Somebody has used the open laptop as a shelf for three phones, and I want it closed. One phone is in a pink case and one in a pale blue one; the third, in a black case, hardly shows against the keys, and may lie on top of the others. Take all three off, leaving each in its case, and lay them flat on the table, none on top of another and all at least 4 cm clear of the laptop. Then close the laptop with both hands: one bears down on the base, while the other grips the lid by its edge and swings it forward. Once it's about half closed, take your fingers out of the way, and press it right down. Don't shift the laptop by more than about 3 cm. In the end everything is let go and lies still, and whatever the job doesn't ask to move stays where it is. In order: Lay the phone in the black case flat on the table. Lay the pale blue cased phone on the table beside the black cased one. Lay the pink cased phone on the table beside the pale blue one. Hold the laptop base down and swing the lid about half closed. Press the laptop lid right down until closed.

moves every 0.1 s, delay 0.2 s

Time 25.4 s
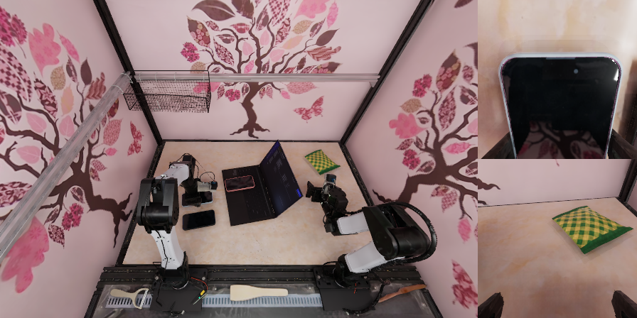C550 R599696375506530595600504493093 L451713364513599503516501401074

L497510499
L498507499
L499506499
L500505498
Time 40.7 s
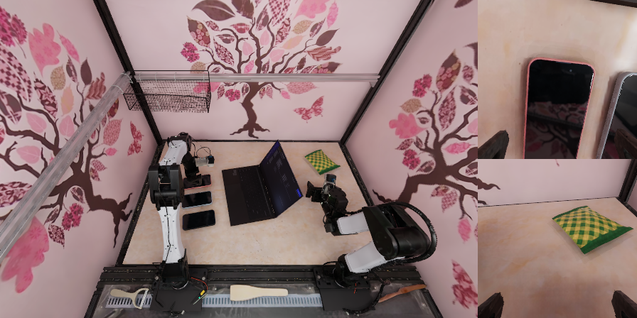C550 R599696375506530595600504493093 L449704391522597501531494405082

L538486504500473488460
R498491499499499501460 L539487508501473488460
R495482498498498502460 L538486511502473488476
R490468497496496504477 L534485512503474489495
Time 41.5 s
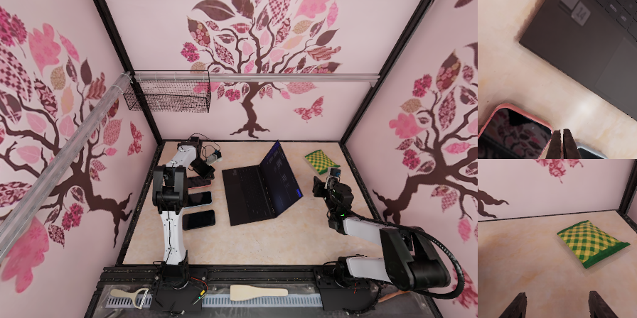C550 R597681375503527596600507495052 L468705389539592506568476430000

R476484487483491507500 L525484513504481492500
R472479485484491508500 L524484513505481491500
R470479484484491509500 L523485514505481491500
R468481482484491509500 L521485513505481491500
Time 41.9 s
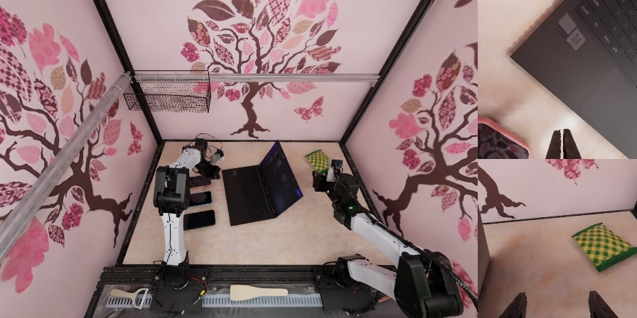C550 R591671374494535594599513502052 L475705389543589511577470444000

R465486480484491509500 L520485515506482491500
R463490479485492508500 L519486515506482492500
R464492479487493508500 L517486516506483492500
R475495483490496506500 L513484516507487494500
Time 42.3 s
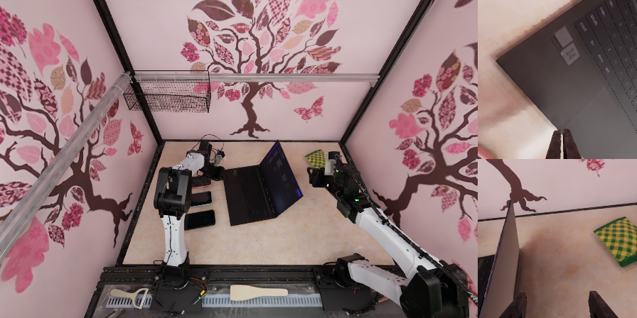C550 R581663371481544588597521510052 L481707388547587516583463458000

R480499486492498505500 L510487515508492495500
R482501488493498504500 L508489514508495497500
R482499490495498504500 L508491513508497498500
R485497493496499503500 L508492512508498499500
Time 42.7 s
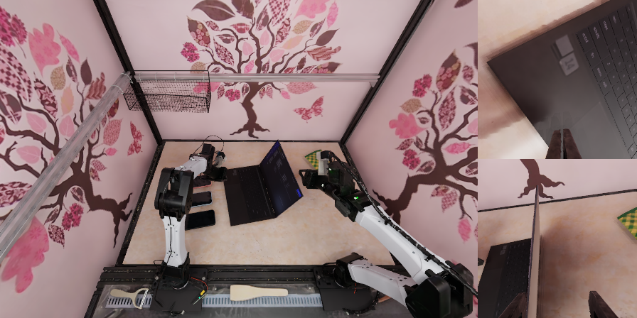C550 R571662367473550582595528515052 L484709389548585521586459468000

R488496495497500503500 L507494511507499499500
R490497496497500502500 L506495510506499499500
R492497497 L505496510506499500500
R492497498498500501500 L505498509505499500500
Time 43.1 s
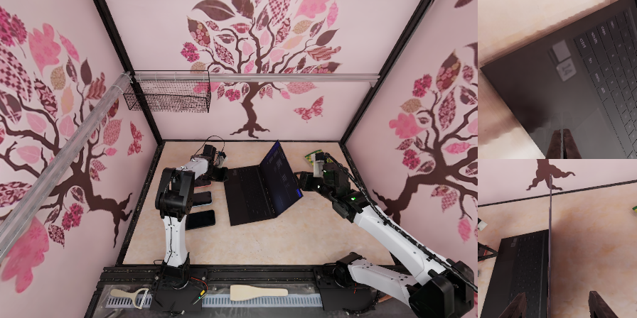C550 R566663364468552579593532516052 L486710390549584523585459468000

R492496498 L505500508505499500500
R493496498498500501500 L504501507505499500500
R495495499 L503501507504499500500
R498495500 L502500507504499500500
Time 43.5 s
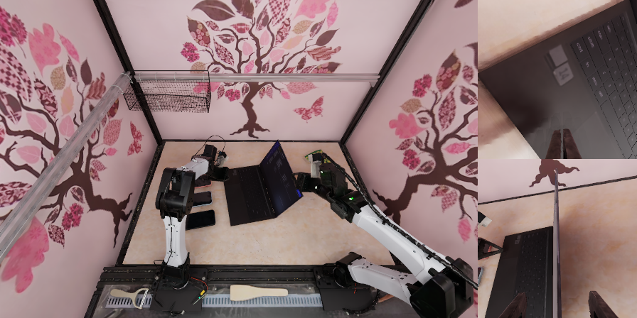C550 R563663364467553578593533517052 L487710391550583524585459467000

R499496500 L502498508504499500500
R500496500 L502498508504499500500
R500496500 L502498508504499500500
R500496500 L502498507504499500500
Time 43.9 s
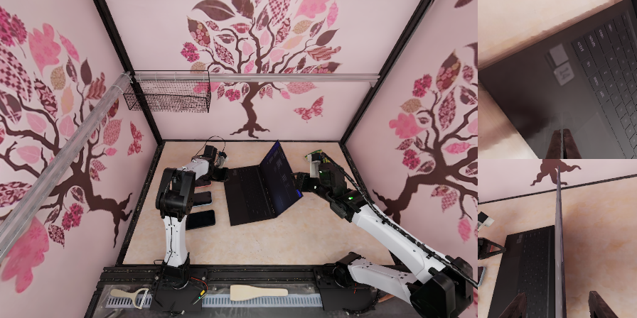C550 R562663363467554577593534517052 L487710391550583525585459467000

L502499506503499501500
L501500504
L500500503
L498500502
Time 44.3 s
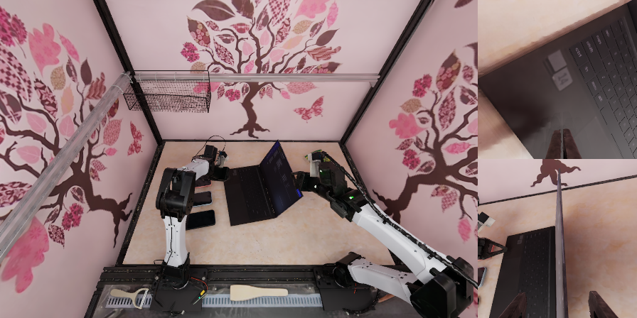C550 R562662363467554578593534516052 L488710392550582527585459467000

L498500502
L498500501
hold
hold
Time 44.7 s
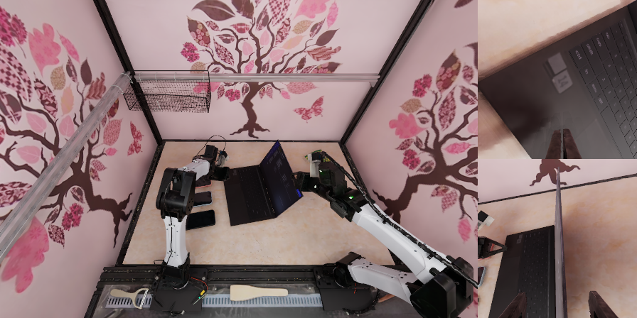C550 R562662363467554577593533516052 L488710392549583528585460467000

hold
R497510505501500502500 L500506500
R495520509 L500513500
R493528513500500503500 L500517500
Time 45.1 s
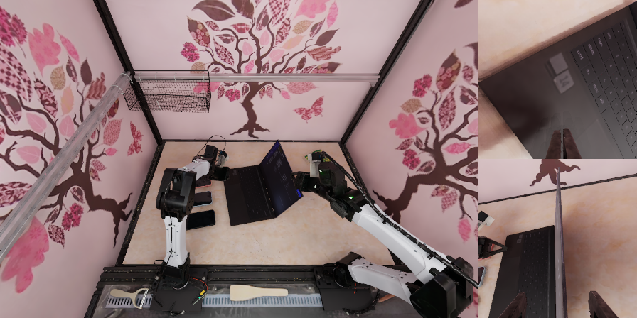C550 R562662363467554577593534516052 L488710392549583528586460467000

R493534513499500503500 L500520499
R495522509501500504500 L500518498
R497510505502500504500 L500515500
R498501502503499503460 L500513500
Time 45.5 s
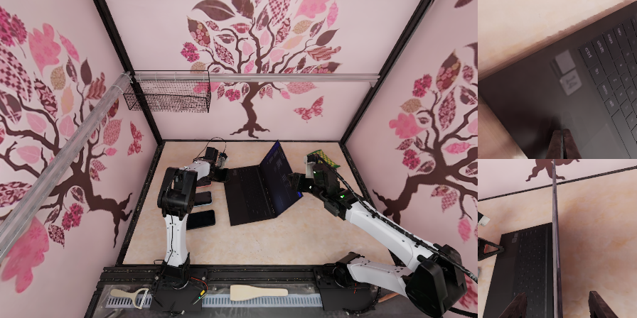C550 R561670367468556576593534514052 L488714392549583527586460467000

R499501501502499503460 L500513500
R500503500501499502468 L500513499
R500504499500499501487 L500513499
R499504498 L500513498
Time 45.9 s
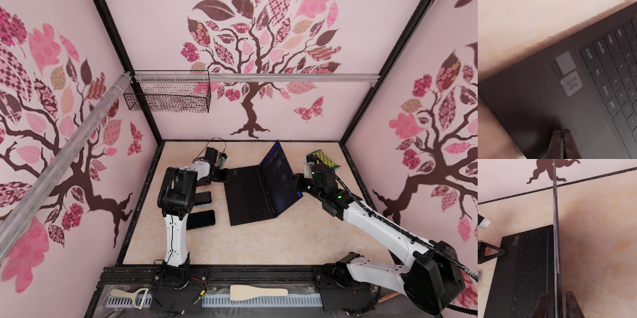C550 R560670368467554578592536515009 L488714393550582528585460467000

R500504499 L500513498
R495502498500500497500 L500513498
R489500497501501494496 L500513498
R477496495502501487496 L500513498
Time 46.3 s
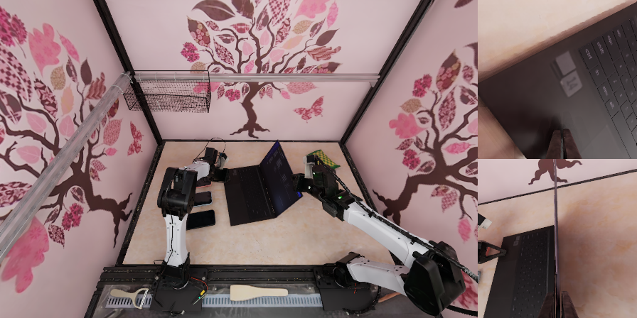C550 R560670368466553578592536516005 L488714393550582528585459467000

R468494493502501481496 L500513498
R463495493501501478496 L499513498
R464497493501502477496 L500513498
R465501493501503477496 L500513498
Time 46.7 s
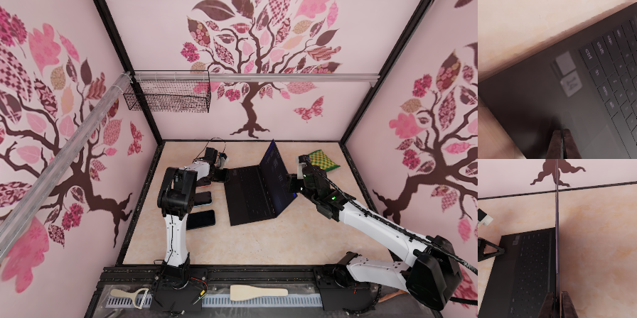C550 R553668367472553580596522519005 L488714393550582528585459467000

R465502493502503477496 L500513498
R465505494502503477496 L500513498
R465507494502503477496 L499513498
R465509494502503477496 L500513498
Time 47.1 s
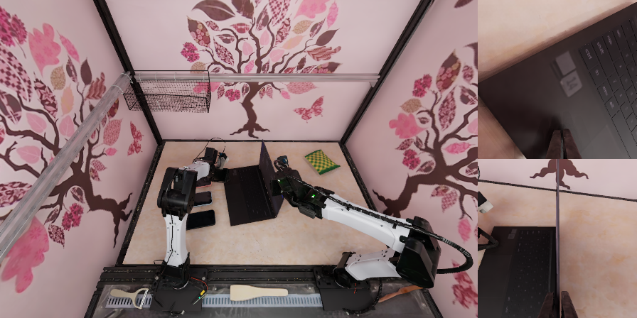C550 R540666364485555582598497520005 L488714393550582528585459467000

R466511494502503477496 L500513498
R467514494503503478496 L500513498
R468515495503503478496 L500513498
R480511497502503485496 L500513498
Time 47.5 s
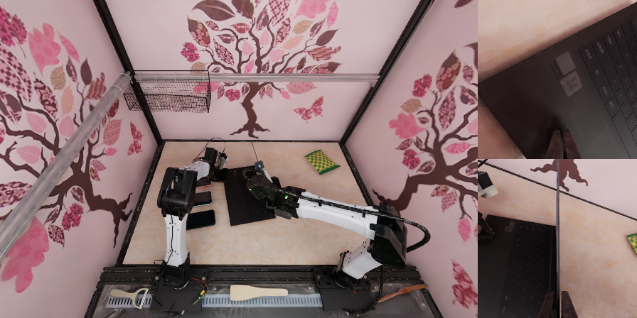C550 R527668362499553585594471519005 L488714393550582528585459467000

R482512498501503487496 L500513498
R483512497501503488496 L500513498
R481513497501503487496 L500513498
R488510499501503491496 L500513498
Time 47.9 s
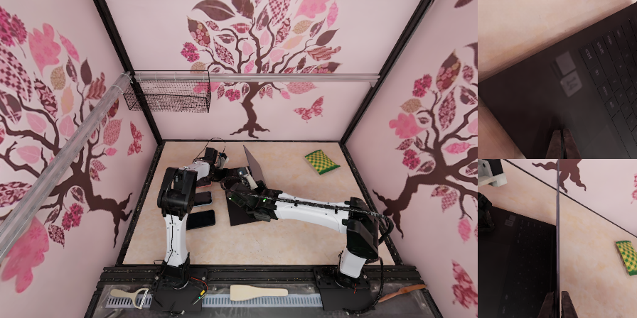C550 R518671360509550586587453518005 L488714393550582528585459467000

R491508499500502494496 L500513498
R491508498500502495496 L500513498
R491509498500502494496 L500513499
R492509500501502494496 L500513498
